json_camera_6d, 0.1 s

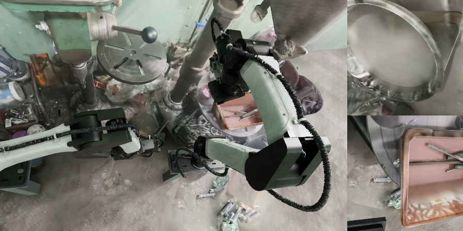R 166 -56 684, 10 33 94, 94 -33 2, 39. L -266 134 951, -53 -2 85, -3 100 1, 34. Camera 1100, 27 -40 -88
{"right": {"position": [0.166, -0.056, 0.684], "rotation": [-0.314, -0.886, 0.342, 0.944, -0.328, 0.018], "gripper": 0.039}, "left": {"position": [-0.266, 0.134, 0.951], "rotation": [0.848, 0.020, 0.530, -0.027, 1.000, 0.005], "gripper": 0.034}}

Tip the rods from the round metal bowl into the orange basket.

{"right": {"position": [0.165, -0.055, 0.684], "rotation": [-0.314, -0.886, 0.340, 0.946, -0.324, 0.030], "gripper": 0.040}, "left": {"position": [-0.265, 0.133, 0.952], "rotation": [0.851, 0.016, 0.524, -0.029, 0.999, 0.016], "gripper": 0.034}}
